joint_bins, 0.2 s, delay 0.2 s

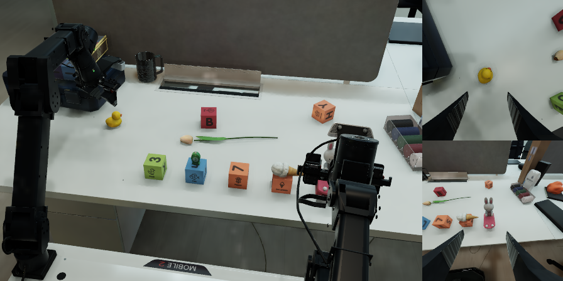R joints -7 17 32 -40 -2 0, 213 -317 196, 88 -6 -47, -7 -100 -1, 74. L joints 5 131 127 -69 12 31, 511 326 110, 28 -18 -94, -43 -90 4, 65. Camera -461 -166 762, 78 14 -61, 17 -98 0

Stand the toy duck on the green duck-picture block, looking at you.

128 128 128 128 128 128 218 128 128 129 127 128 129 186
